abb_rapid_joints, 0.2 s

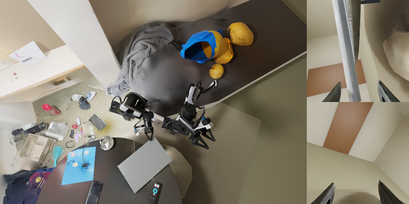R joints 173 26 50 0 -66 -4, -129 -371 406, -48 -86 17, -74 50 45, 66. L joints -93 113 13 81 57 112, -156 -61 14, -86 -48 -19, 21 1 -98, 55. Camera -290 -124 1223, 33 10 -94, 30 -95 0
T_ROB_R: MoveAbsJ [172.6,25.9,50.0,0.1,-65.9,-4.2], vmax, fine, tool0;
T_ROB_R: g_MoveTo 66.0;
T_ROB_L: MoveAbsJ [-92.9,113.3,12.7,80.7,56.6,112.3], vmax, fine, tool0;
T_ROB_L: g_MoveTo 55.3;

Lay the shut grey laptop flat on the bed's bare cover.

T_ROB_R: MoveAbsJ [172.6,25.8,50.1,-0.3,-65.9,-4.4], vmax, fine, tool0;
T_ROB_R: g_MoveTo 67.2;
T_ROB_L: MoveAbsJ [-95.5,113.9,15.2,80.9,53.5,109.4], vmax, fine, tool0;
